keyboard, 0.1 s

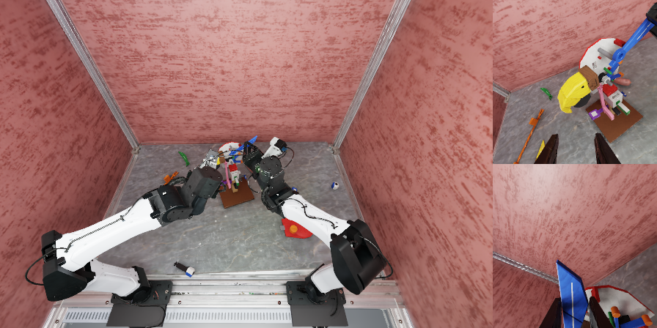R 10 550 538, -35 -3 94, 45 87 20, 22. L -128 565 429, 3 44 90, 93 31 -18, 32. Camera 889, 0 77 64, 100 0 0

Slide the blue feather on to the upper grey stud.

R> f1 x22 L> x1
